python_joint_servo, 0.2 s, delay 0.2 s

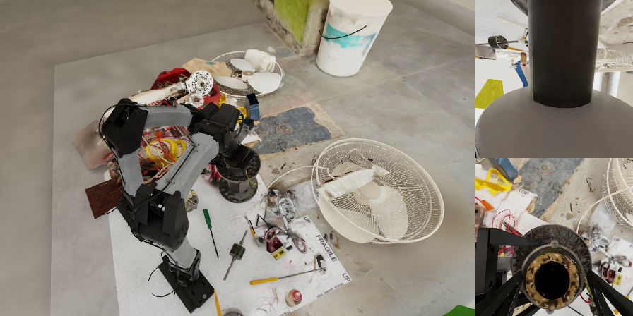R joints 25 88 83 -56 9 15, 352 -14 223, 48 6 -87, 13 -99 0, 94. L joints 3 101 68 -44 71 -105, 347 11 187, 13 -94 -31, 99 14 -3, 91. Camera -5 -392 893, 41 44 -80, 73 -68 0
right.servo_j([0.436, 1.543, 1.440, -0.981, 0.156, 0.263])
right.gripper.move(0.094)
left.servo_j([0.056, 1.761, 1.184, -0.766, 1.246, -1.838])
left.gripper.move(0.091)

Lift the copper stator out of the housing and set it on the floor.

right.servo_j([0.436, 1.543, 1.439, -0.977, 0.156, 0.263])
right.gripper.move(0.091)
left.gripper.move(0.081)
